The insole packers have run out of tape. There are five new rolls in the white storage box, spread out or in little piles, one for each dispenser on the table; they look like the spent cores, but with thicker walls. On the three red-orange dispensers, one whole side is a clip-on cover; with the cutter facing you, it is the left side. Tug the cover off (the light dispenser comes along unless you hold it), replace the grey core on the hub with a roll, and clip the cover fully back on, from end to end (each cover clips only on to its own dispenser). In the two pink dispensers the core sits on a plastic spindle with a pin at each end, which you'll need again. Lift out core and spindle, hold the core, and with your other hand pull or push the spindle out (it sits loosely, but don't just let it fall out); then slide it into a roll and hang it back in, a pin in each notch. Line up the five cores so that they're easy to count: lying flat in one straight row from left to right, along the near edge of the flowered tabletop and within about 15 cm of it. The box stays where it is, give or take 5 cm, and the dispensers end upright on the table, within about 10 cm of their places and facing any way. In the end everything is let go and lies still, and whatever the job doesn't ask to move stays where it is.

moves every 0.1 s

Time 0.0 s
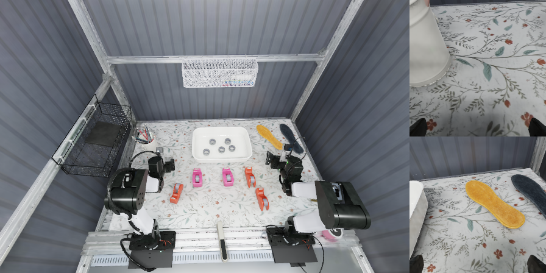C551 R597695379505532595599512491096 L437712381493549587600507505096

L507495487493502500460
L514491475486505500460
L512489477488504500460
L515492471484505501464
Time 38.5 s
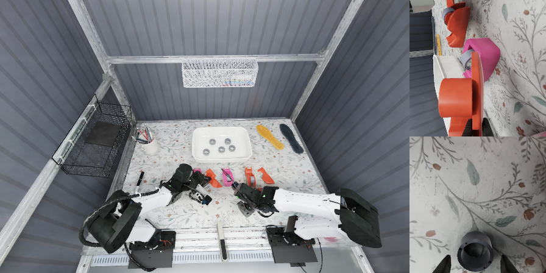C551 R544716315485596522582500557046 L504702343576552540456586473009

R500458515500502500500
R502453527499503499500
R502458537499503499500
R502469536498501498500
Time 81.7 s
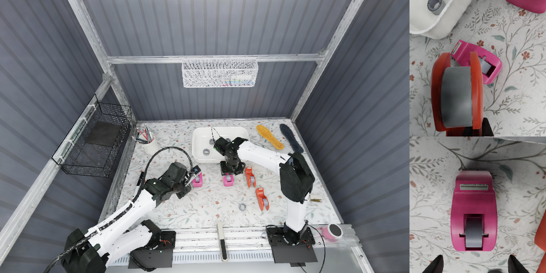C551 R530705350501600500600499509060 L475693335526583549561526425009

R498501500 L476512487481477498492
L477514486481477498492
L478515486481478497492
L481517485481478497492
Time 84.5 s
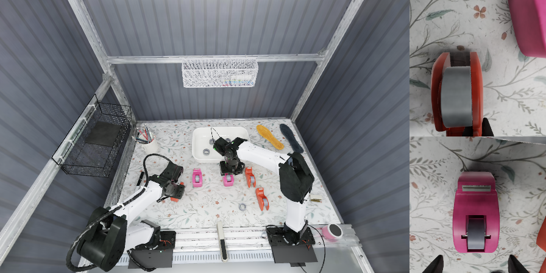C551 R530705350501600500600499509060 L463715331514596523595493471009

L497503493497501502492
L498502496
L499501498
hold
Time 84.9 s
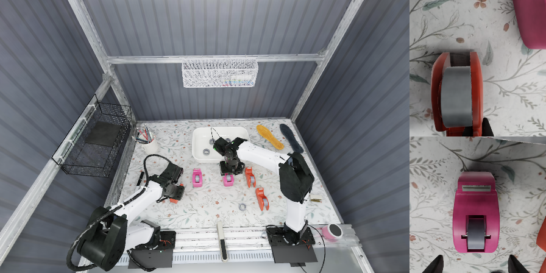C551 R530705350501600500600499509060 L462716329513597521595493470009

hold
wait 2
L500499500501500500514
L500499500501500500514
L500499501501500500511
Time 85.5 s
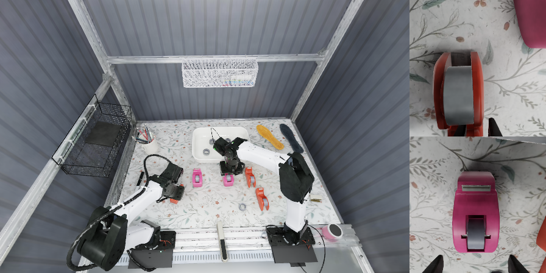C551 R530705350501600500600499509060 L462716329513597520595493470021

L500499501
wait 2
L500493500
L500488498
L499483497
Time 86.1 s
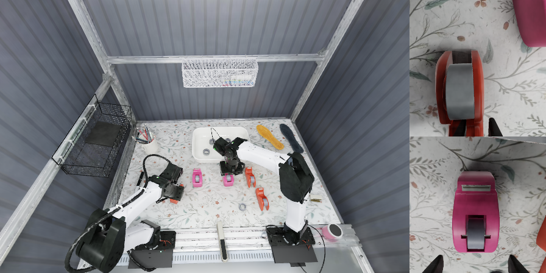C551 R530705350501600500600499509060 L462715328513597521595494470021

L500479497
L498483501500499502500
L495489502500498504500
L492495502500496506500
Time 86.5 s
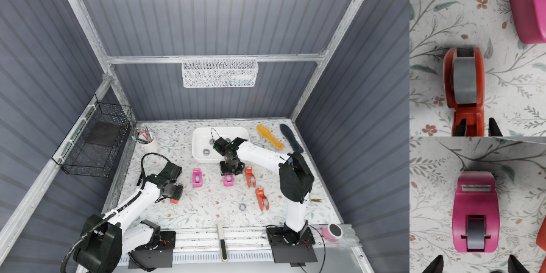C551 R530705350501600500600499509060 L461711328511597521595496470021

L491496502501495507500
L494496504501496506500
L496495504501497503500
L498495505501497502500
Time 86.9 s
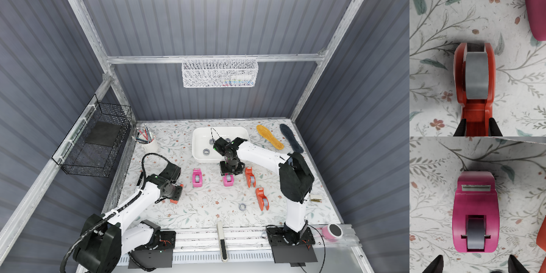C551 R530705350501600500600499509060 L459712328506597522596501472021

L500495505
L501495504
L501495504
L502496504
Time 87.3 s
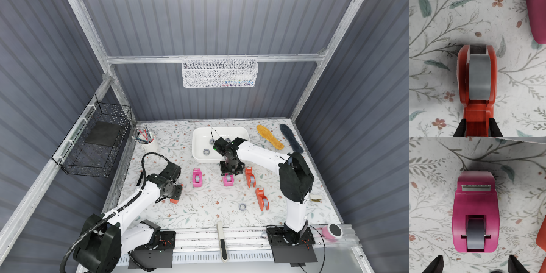C551 R530705350501600500600499509060 L459711328505597523596502474021

L501498502
hold
hold
hold
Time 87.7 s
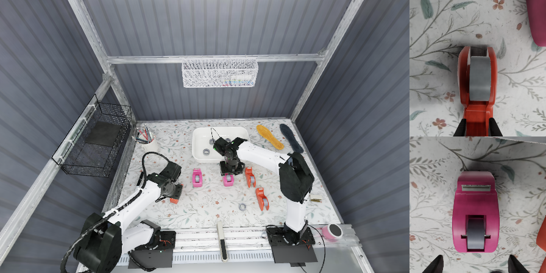C551 R530705350501600500600499509060 L459710329504597523597502474021

hold
hold
L501504500500500500530
L501509500500500500531
L501513501500500500517
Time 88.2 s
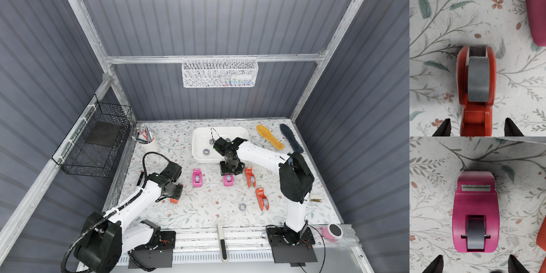C551 R530705350501600500600499509060 L459711329504597523597502474051

L500516501
L499518500
L499514499
L500512500
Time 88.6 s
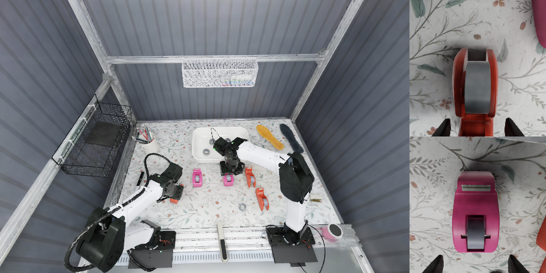C551 R530705350501600500600499509060 L460714329504597522597502474051

L500512500
L499515500
L499516499
L499513499
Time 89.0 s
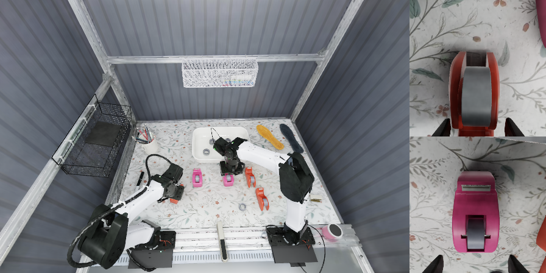C551 R530705350501600500600499509060 L460717330504597522597502474051

L499509499
L498507499
L498506497
L497507496
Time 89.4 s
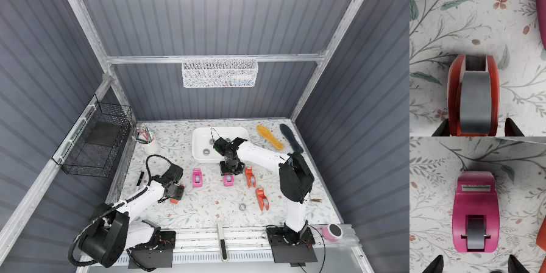C551 R530705350501600500600499509060 L460718330504597523597502474051

L498505496
L499503499
hold
hold
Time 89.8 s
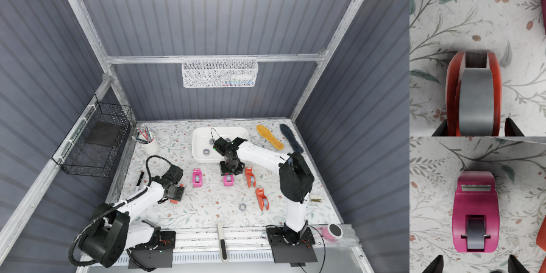C551 R530705350501600500600499509060 L460719330504597523597502474051

hold
L500500499500500500460
L500500499500500500460
L500500499500500500462
